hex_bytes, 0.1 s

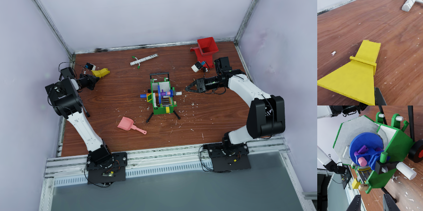R 133 760 485, -89 45 3, 40 77 50, 25. L -399 907 662, 43 57 70, 84 2 -54, 3. Camera 936, -2 89 46, 100 2 0

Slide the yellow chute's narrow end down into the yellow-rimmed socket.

800800800800800800B588668267A97DC7BE834FFF
